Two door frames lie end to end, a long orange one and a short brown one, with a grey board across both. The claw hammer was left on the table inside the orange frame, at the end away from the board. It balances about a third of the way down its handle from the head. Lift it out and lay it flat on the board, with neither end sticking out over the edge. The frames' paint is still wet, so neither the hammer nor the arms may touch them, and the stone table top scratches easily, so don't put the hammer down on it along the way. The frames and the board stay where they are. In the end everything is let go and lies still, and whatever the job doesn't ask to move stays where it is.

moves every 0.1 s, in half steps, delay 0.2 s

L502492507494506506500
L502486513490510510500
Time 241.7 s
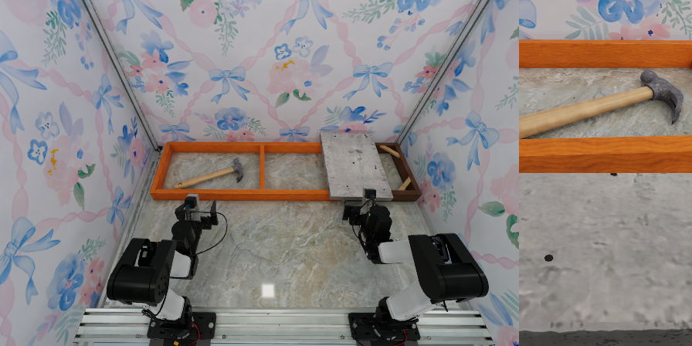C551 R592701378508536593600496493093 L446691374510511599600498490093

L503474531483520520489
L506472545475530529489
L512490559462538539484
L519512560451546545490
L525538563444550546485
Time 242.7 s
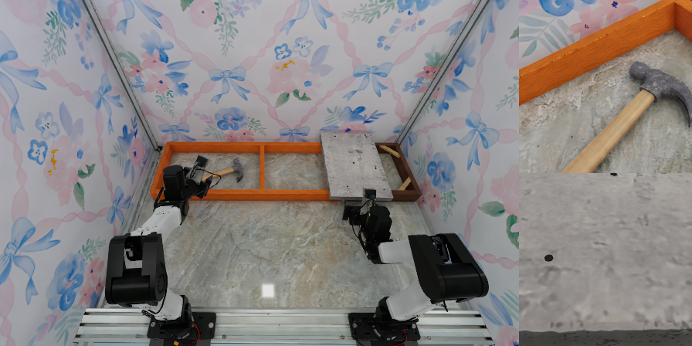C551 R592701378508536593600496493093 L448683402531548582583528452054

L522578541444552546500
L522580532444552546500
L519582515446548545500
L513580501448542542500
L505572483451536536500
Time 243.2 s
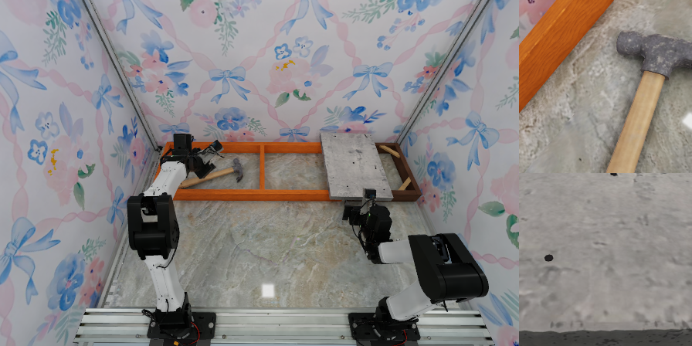C551 R592701378508536593600496493093 L450690418533573560559534427051

L501564476457530530500
L498552468464522523500
L499544466469516517500
L501534465475512512500
L502526472480508506500
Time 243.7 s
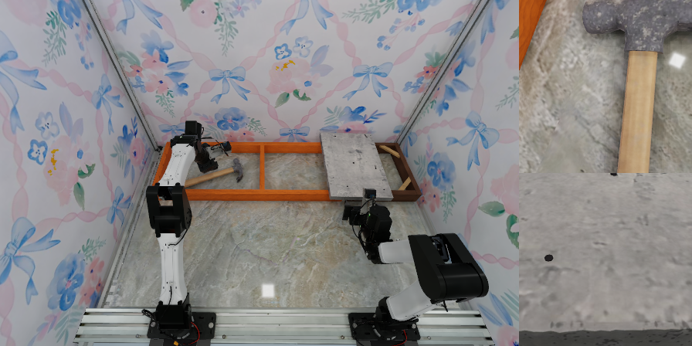C551 R592701378508536593600496493093 L451699423526588540538529412051

L502522474484504502500
L504522482487504502500
L504520484489502500500
L505520486490502502500
L504518487492502500500
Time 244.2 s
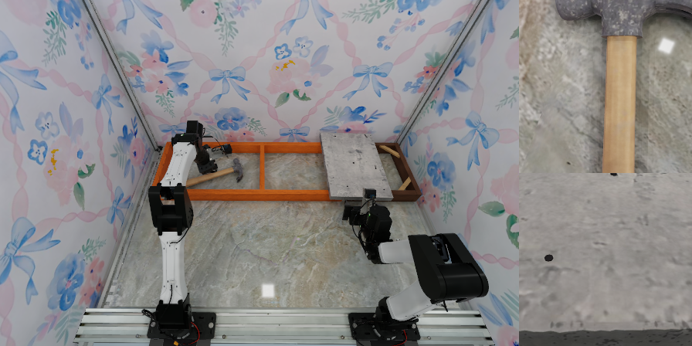C551 R592701378508536593600496493093 L451700420525591534534525409051

L504510493
L501506496
hold
hold
hold
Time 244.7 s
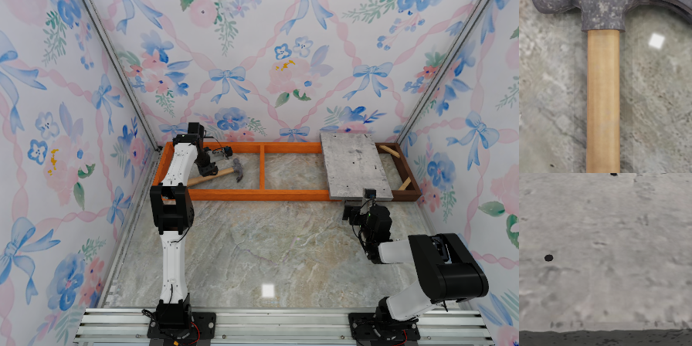C551 R592701378508536593600496493093 L451703419524592530533521408051

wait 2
L496502501499498504500
L490508502497496511500
L483518503493494519500
L480530503489492526500
L483540503488492527500
L484544499486490529500
L486548497488490521500
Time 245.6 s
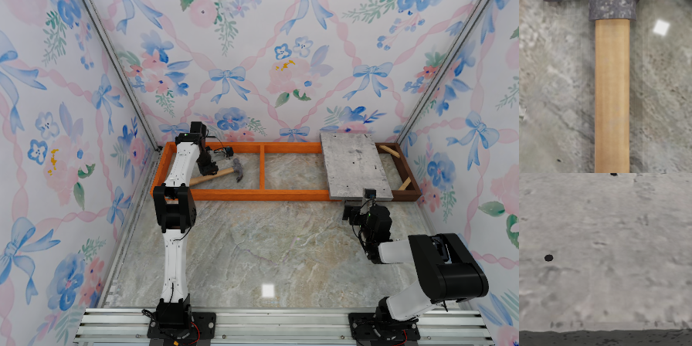C551 R592701378508536593600496493093 L450705421517594529532523408051

L487548502492492514500
L489546503494492509500
L490542507499494504500
L492538509499494504500
L493538510500494503500
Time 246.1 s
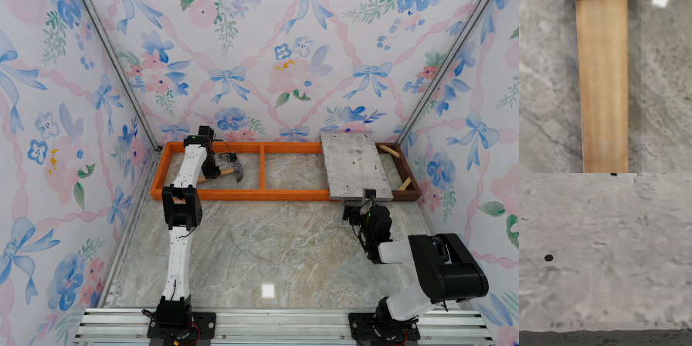C551 R592701378508536593600496493093 L450714421507597524531521407051

L493534510501494501500
L494530509
L494522506
L494510506
L494510506
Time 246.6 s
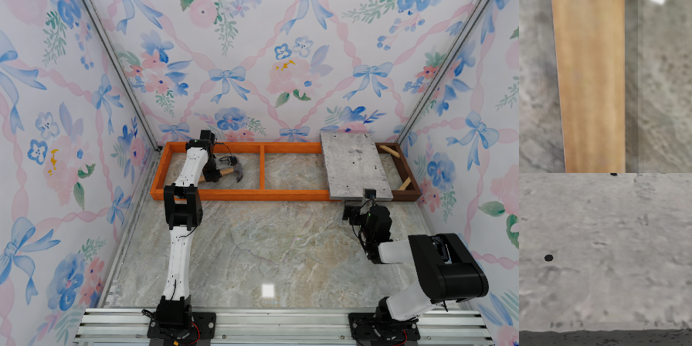C551 R592701378508536593600496493093 L449719421506597523532520407051

L494510506
L494510506
L494510506
L494510506
L494510506
L494510506501496501460
L494510506501496501460
L494508506501496501469
L494510500499496501475
L494510500499496501475
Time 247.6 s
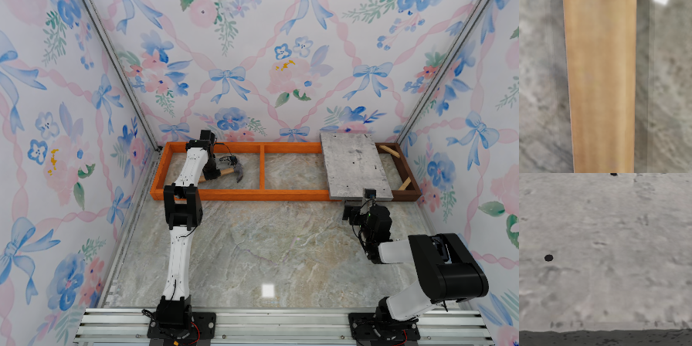C551 R592701378508536593600496493093 L449719422506597524532521408026

L496510501499496501475
L496494504503496503490
L496478510507496504490
L495462514511496505490
L496446518514496505490
L496440518516496507490
L496430521519498507490
L496432521519498507490
L496432521519500507490
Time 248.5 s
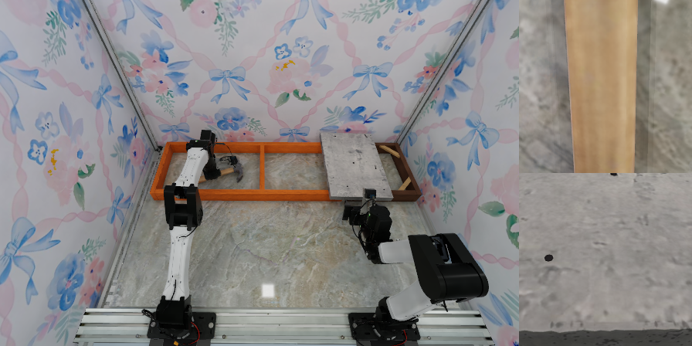C551 R592701378508536593600496493093 L449719422505597524533521408026

L496432521517500505490
L496432521517500505490
L496432521517500505490
L498436523517500503490
L502440524517502500490
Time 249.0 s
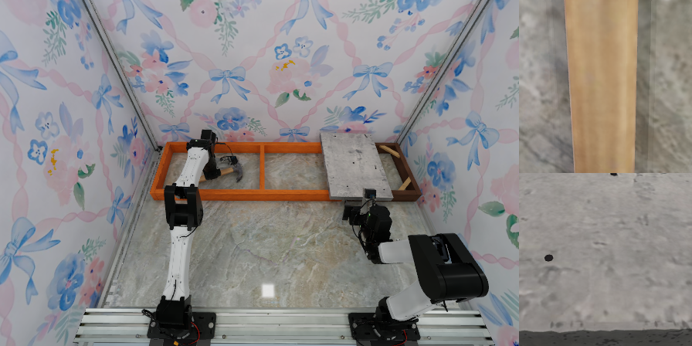C551 R592701378508536593600496493093 L449718422503597524533522408026

L506448520516502498490
L506460514513502498490
L506470508510502498490
L506470508508502497490
L504470507508502497490
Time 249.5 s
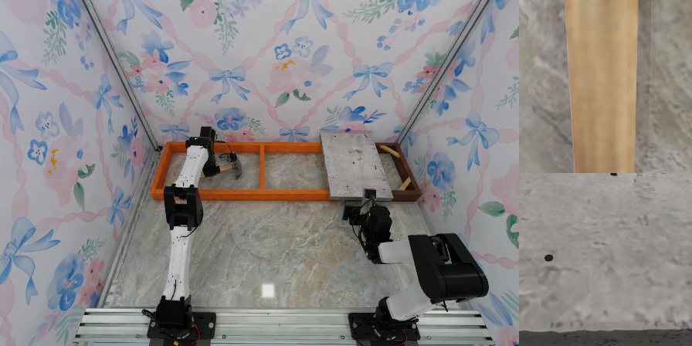C551 R592701378508536593600496493093 L448715424501596528533526409026

L503472508507502498490
L503476506507500498490
L501488504
L503496503
L501506501
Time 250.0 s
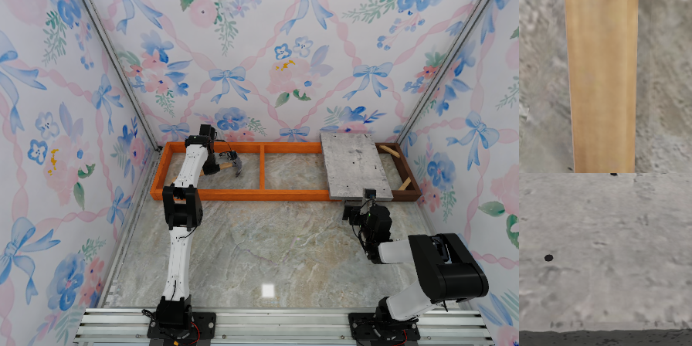C551 R592701378508536593600496493093 L448710425501595532532530410026

L501512499
L501512499
R498480493 L501496501501500501490
R498462484 L501478504506500503490
R488424489497494503488 L500444508514500505490
R479398499492488506488 L499412513523500508490
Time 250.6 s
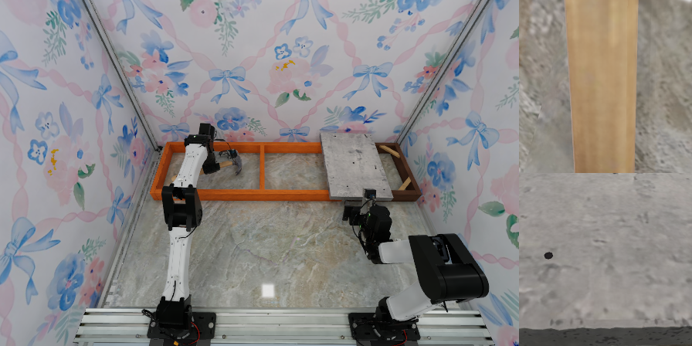C551 R592700378508537593600496493093 L448709425502594533532531410026

R454394528478476515485 L500372517534500511490
R434408545461464523491 L500348523544500512490
R419446547447456532490 L518348534552502503490
R413476535437452539494 L532360542558504495490
R408504520433452546493 L549392550558510483490
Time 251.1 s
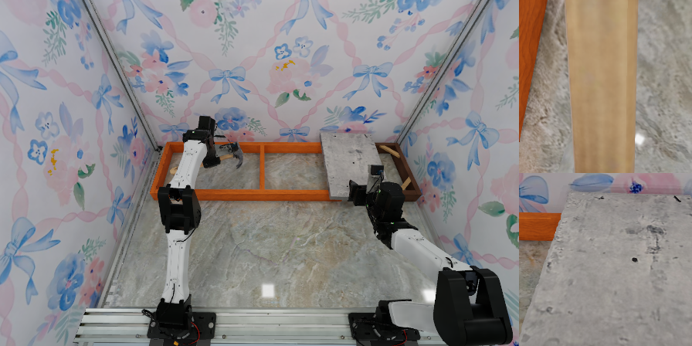C551 R586673386495536593600502504072 L451694426500590544530542415026

R411506511434454551500 L565416557558514475490
R411496503437458556494 L577428558557518466490
R412484499442462560500 L586426558560520461490
R415478493443468562495 L591412549563524458490
R419476489444470563500 L594394544566528455490
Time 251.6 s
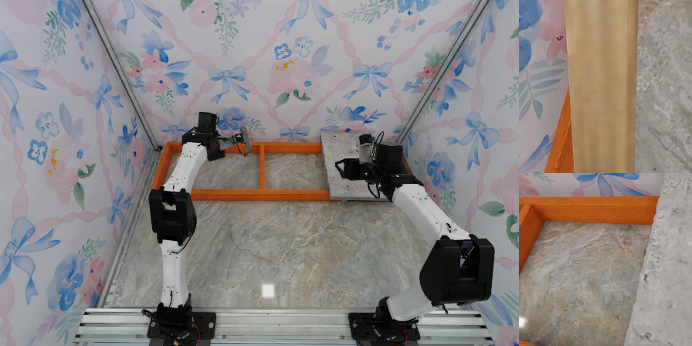C551 R570665398456556570589536527061 L462681429515574565529560425026

R422474486443474565495 L595378534570532454490
R426472484443476565500 L597368524571534452490
R429470481440478565500 L595366505573538454490
R430466480440480565500 L596366493571540455490
R430464477439480563500 L594368472570544456490
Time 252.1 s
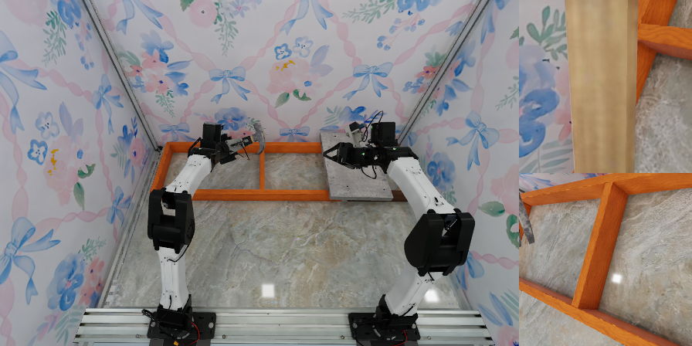C551 R557660402428552546566572522056 L478677429542552574532568434026

R433462477437482562500 L593368459569546458490
R432460473435482559500 L588370441569548461490
R427460469433480558500 L584370425569550461490
R424460460430480552500 L579374407569552463490
R423460456429480548500 L575380394567554465490
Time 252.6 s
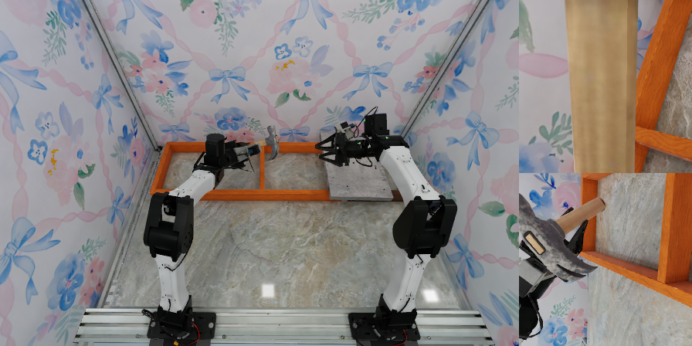C551 R548656402411537527539592500056 L492671420566528570532574441026

R426460450433482541500 L566390394563550469490
R428462447438484535500 L558398397559544474490
R438472446445486528500 L545412413551534479490
R448464441457490522500 L534424427542528482490
R462446447475492517500 L523436453534518485490
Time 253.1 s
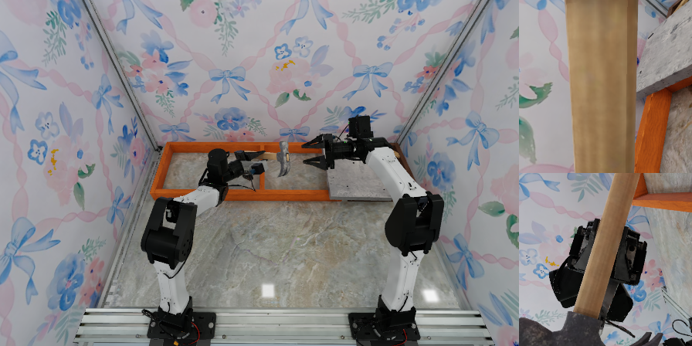C551 R534655395403522508517591462056 L506663401587502550527582449026

R472440454486494514500 L515450470527510487490
R484446471496494510500 L505462486518502490490
R491462478499494507500 L499472496514496491490
R494472483500494506500 L494474503511494491490
R495474485501494504500 L492474506511494491490
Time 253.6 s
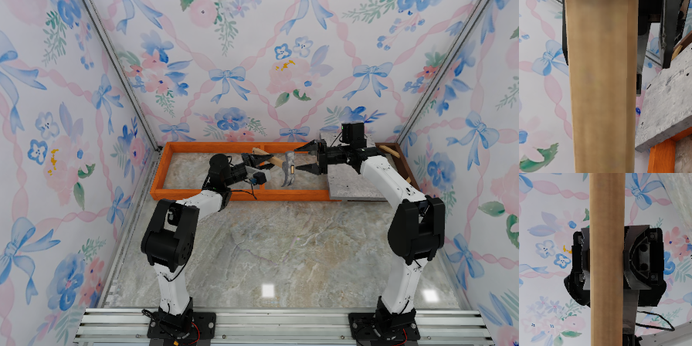C551 R528653389401515503511584446056 L512657391593493536524587456026

R497476483503494506500 L493474507510494493490
R497476483504494504500 L493476507510494493490
R495478485504496504500 L493478507508494494490
R497482486 L493482507507494493490
R498486490 L494488509504494496490
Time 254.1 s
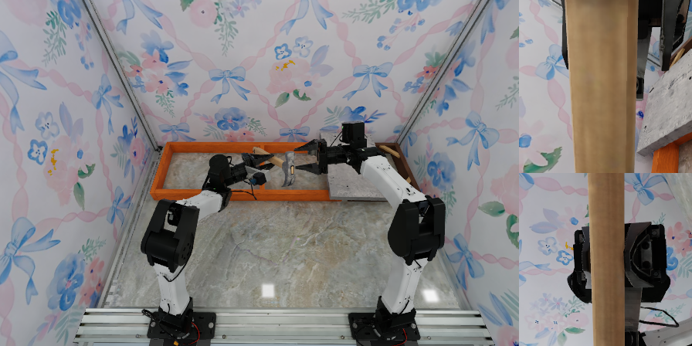C551 R527651388401514502511584446056 L512655391593491536525587458026

R499496496 L496494507503494497490
R500506500 L497502506
R500510503 L499504504
R500508503 L499506504
R500506503 L500506503
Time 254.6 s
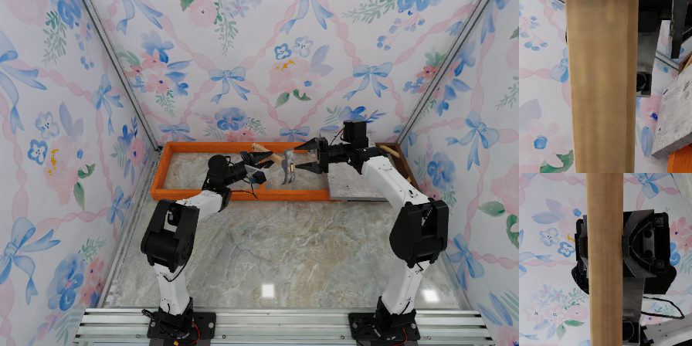C551 R527649387401513501510585448056 L511653392592487538528588461026

R500506503 L500506500
R500506503 L500506500
R500504503 L500506500
R500504503 L501506501
R500504503 L503504500
R500504503 L501504501
R500504503 L500504500
R500504503 L500504500
R500504503 L501504501
R500504503 L501504501
R500504503 L500504500
R483504503 L500504500
R465506505 L500504500
R441506504503500500500
R428508505
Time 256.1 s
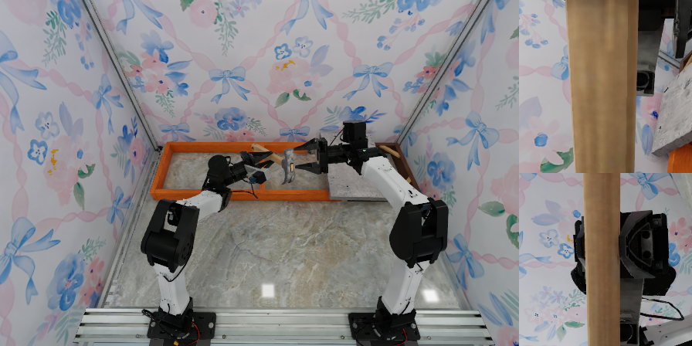C551 R526649387401513501510585448056 L511653392591488539528588461026

R431510511503502500494
R439516517500504500494
R456518519500506500495
R469514517
R485508516
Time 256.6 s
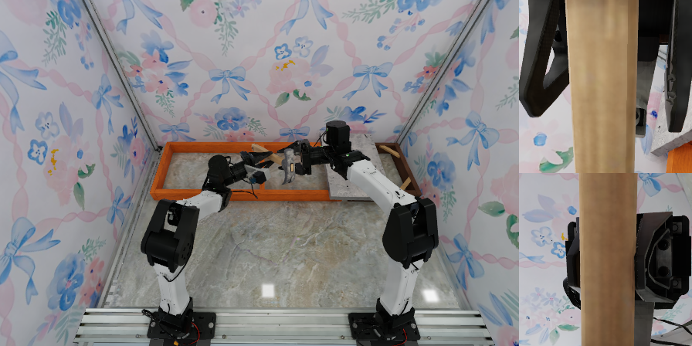C551 R512649386401513499512586450050 L511654392591488539528588461026

R493508513
R497510511
R497512511
R497512509
R497514509
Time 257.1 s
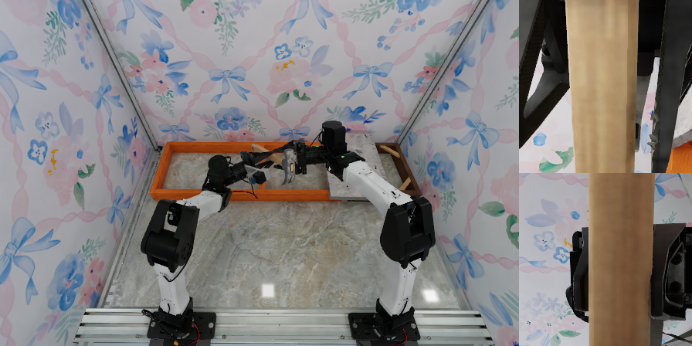C551 R510649387401512501510586450049 L511654392591488539528588461026

R499510507
R499506504
hold
hold
hold
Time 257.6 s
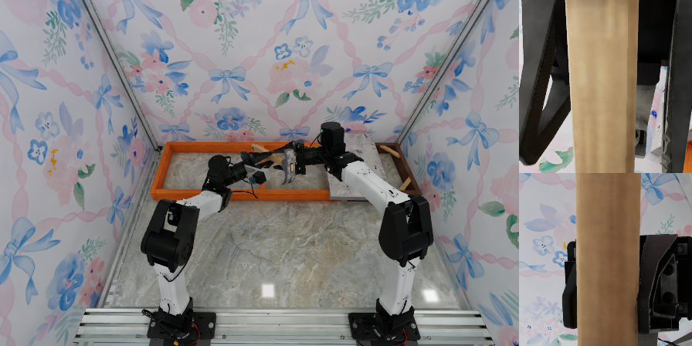C551 R510651388401513502510586449049 L511654392591488539528588461026

R500498500500498500460
R500498500500498500460
R500498500500500500471
R500494500501500501476
R500494500501500501476
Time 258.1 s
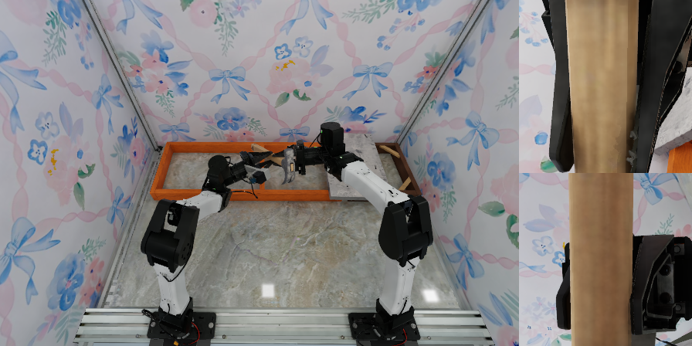C551 R510651388401513501511585449024 L511654392591488539529588461026

R500496500501500501476
R500494500
R500496500
R500496500
R500496500
R500496500
R500496500
R500496500
R500496500
R500496500
R500496500
R500496500
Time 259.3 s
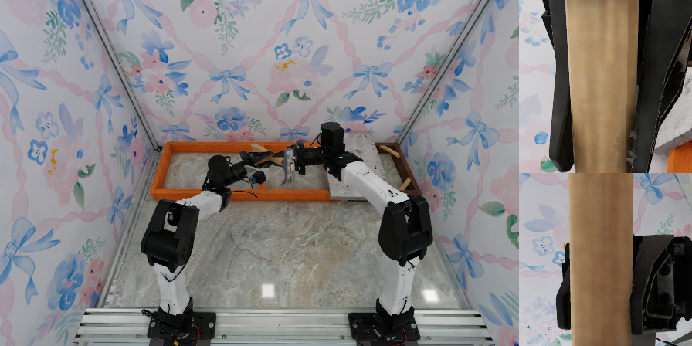C551 R509652388401513501510585449024 L511654392591488539528588461026

R500496500
R500496500
R500494500
R501496501
R500496500
R500496500
R500496500 L500500500500500500540
R501496501 L499500499500500500540
R501496499 L494504497497500500536
R503488494 L493522502492500503507
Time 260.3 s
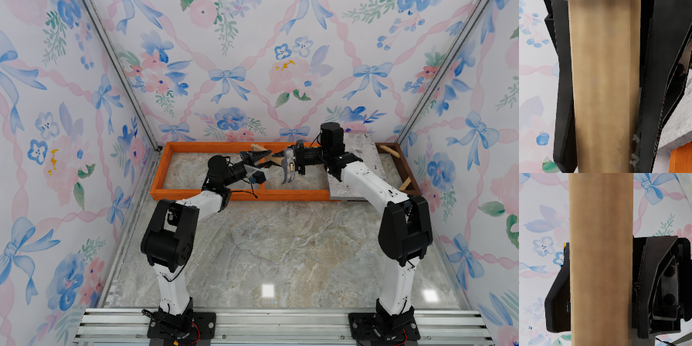C551 R509652388401513502510585448024 L511652392591486539529588463048

R514484505513504498490 L477530498489500503500
R526486519520510494490 L463532489487500504500
R547494540529520484490 L444532480486500503500
R566496561538530478490 L430532477486500503500
R588498576549538467490 L430532480484500502500
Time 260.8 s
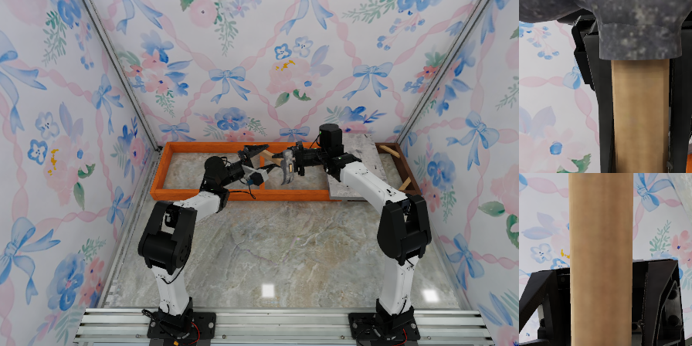C551 R510655389401515504511585449024 L508650389592484537529590467070

R599496582557540458490 L437538481480500503500
R606496575559534448490 L453542485479502505500
R609496566558530442490 L463544489477502503500
R614496555557522435490 L474546498477502503500
R620504549551518430490 L482550502475500503500
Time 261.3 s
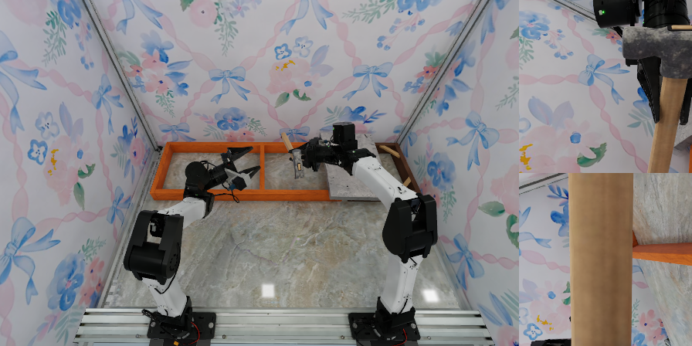C551 R530662405414537535525590465024 L496646384591482537529591471070

R624504539545514424490 L487552507475500503500
R629504533543510421490 L490552507476498502500
R632508525537504419490 L492554511475498503500
R635512516530500415490 L490554513473498502500
R637510508523494413490 L492552514473498502500
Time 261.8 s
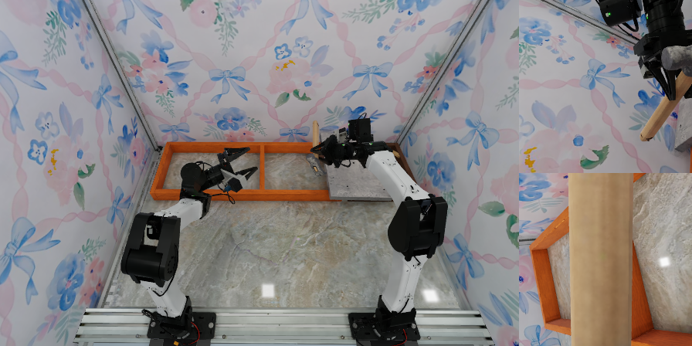C551 R554670413441561553560577479024 L494645382592482535529591471070

R639512503518490412490 L492552514475498503500
R641518498510486412490 L493550513476498502500
R643528493501484412490 L496542513480498503500
R631534491496484418490 L499532510486498500500
R621538489492482425490 L500522508492500500500
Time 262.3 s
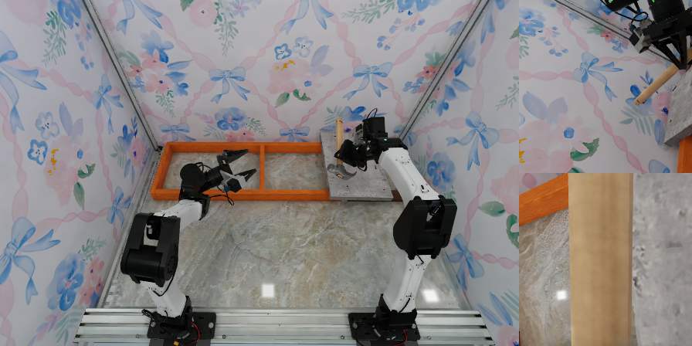C551 R579676413474579555591539486024 L493649383592486537528589464070

R595540494492484439490 L499516507
R576542502492486451490 L500510506
R551536505497490466490
R535532506497494477490
R521518507500498486490
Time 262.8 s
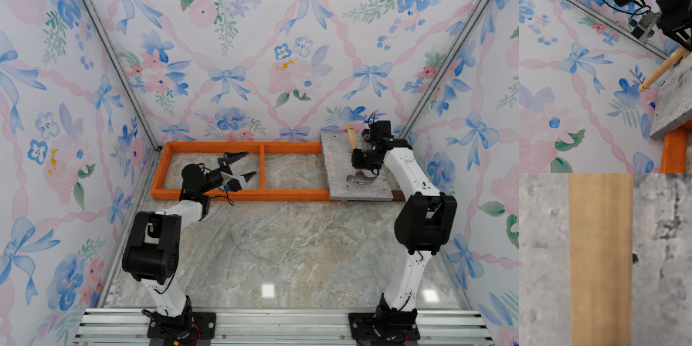C551 R594686412496587550599508493024 L493652384592487538528587460070

R517502508503500489490
R516492507506502491490
R514490505504502493490
R514490503503502494490
R513490501503502494490
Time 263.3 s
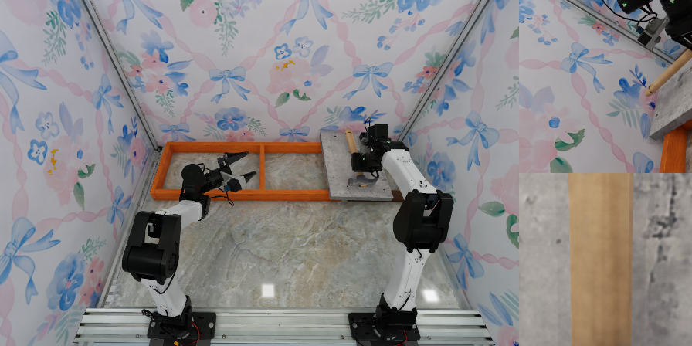C551 R595690412499588548600503496024 L493652384592487538528587460070

R511490503503502494490
R510490501
R507490501
R504490501
R501490501
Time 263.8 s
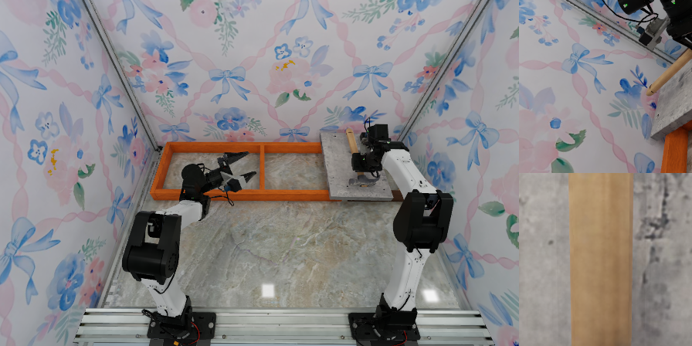C551 R596690412501588548600501496024 L493652384592487538528588461070

R499490501
R499490501
R499490501
R500500500
R500510497
R500526497
R498536493
R500534494
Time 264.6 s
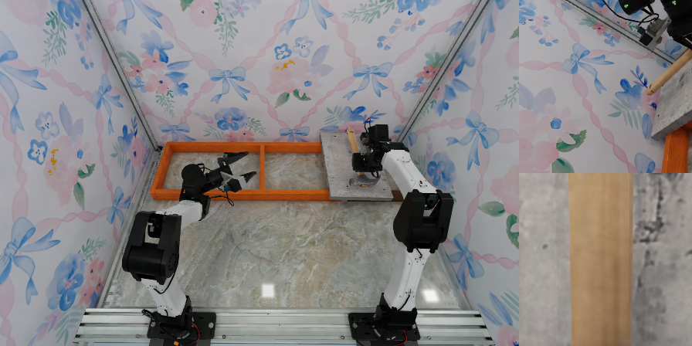C551 R597691413502587549600500496024 L493652384592487538528588461070

R500526500
R500516503
R500514503
R500514503
R499516499
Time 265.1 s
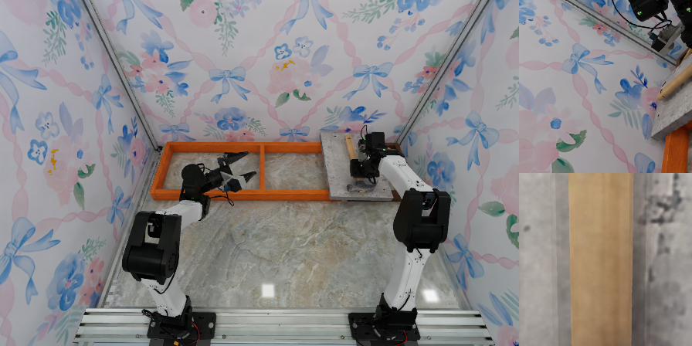C551 R597698412502588548600500495024 L493652384592487538528588461070

R497516494
R496516490
R496518490
R496518490
R496516490
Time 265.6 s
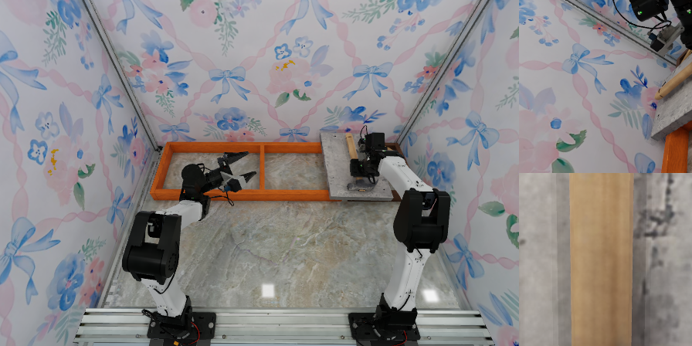C551 R597698413503586551600499495024 L493652384592487538528588461070

R496516490494500503490
R496516490494500503490
R497516489494500503490
R496516490494500503490
R496516490494500503490
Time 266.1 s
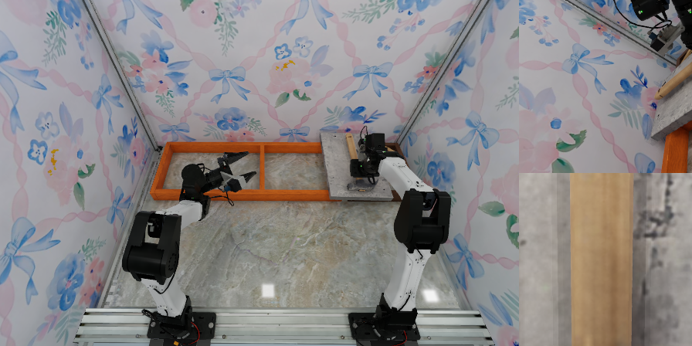C551 R597698413503586552600499495024 L493652384592487538528588461070

R497516489493500502490
R496516490493500502490
R496516490493500502490
R496514490493500502490
R498514490493500502490
R498514490493500502490
R498514490493500502490
R498514490493500502490
R498514490493500502490
R498514490493500502490
R498512490493500502490
R498512490493500502490
R500512492493500502490
R498512493
R500510494
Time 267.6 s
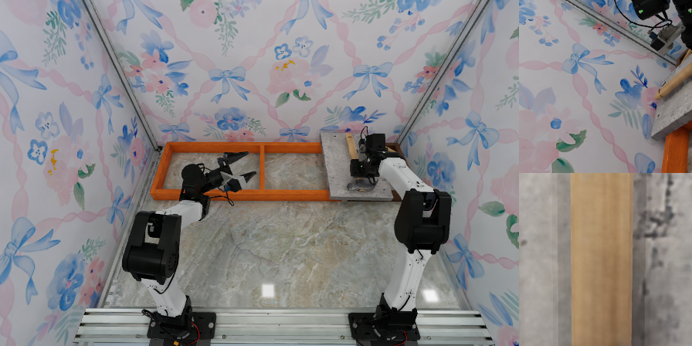C551 R597698413503585552600500495024 L493652384592487538528588461070

R500510497
R503510497
R501510499
R501508499
R501504501500500497509
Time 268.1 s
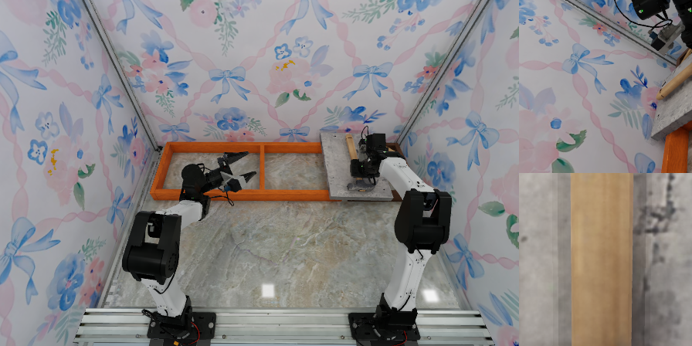C551 R597698413502586551600501495024 L493652384592487538528588461070

R503498503501500499500
R503496500501500499514
R503492500501500499505
R504482496501500499507
R507474493
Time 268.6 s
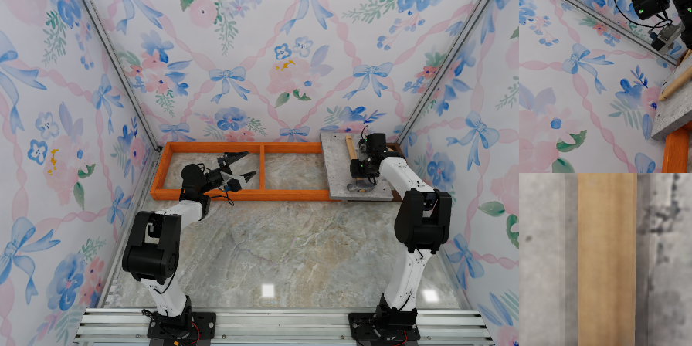C551 R596698413500586551600502496033 L493652384592487538528588461070

R507454487501502496513
R505432483503502494510
R508404477506502494513
R507376476511502494509
R508350480518502493509
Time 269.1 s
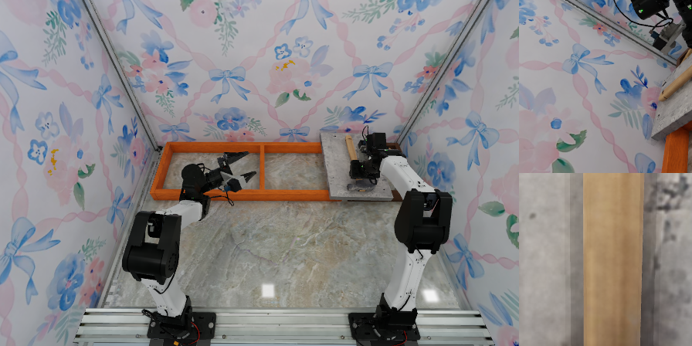C551 R596698408499590544600503496048 L493652384592487538528588461070

R508330489524502493505
R510340493527502492500
R510360493524502493500
R510398496520502494500
R510420504520502494500
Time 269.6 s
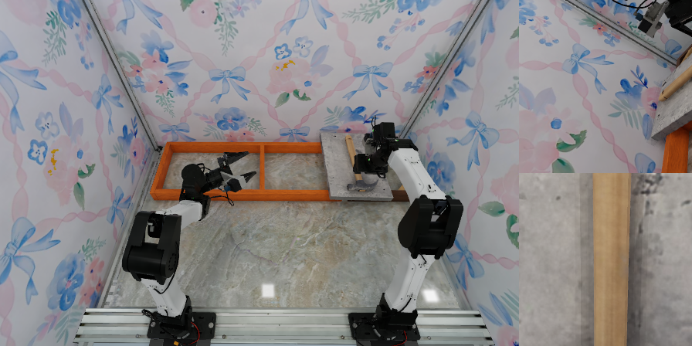C551 R596682403499590543600503496057 L493652384592487538528588461070

R510430510521502493500
R510430515524500493500
R512428520527502492500
R512428522527502492500
R509430522525500494500
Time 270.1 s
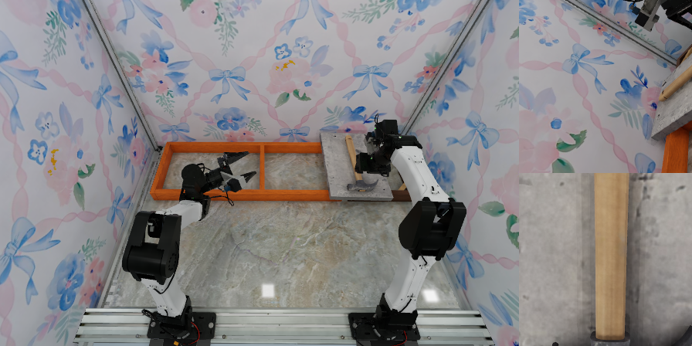C551 R596680401499592540600503495057 L493652384592487538528588461070

R507444521523500494500
R506470514514500497500
R503496506
R501512501
R499518499
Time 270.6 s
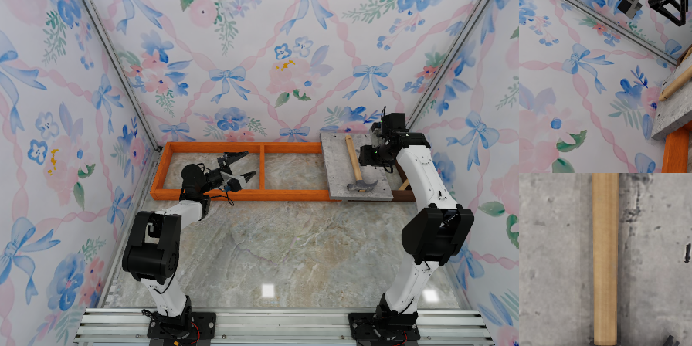C551 R597669404501586552600502495057 L493652384592487538528588461070

R500518497
R500518497
R500516497
R499512499
R499512499
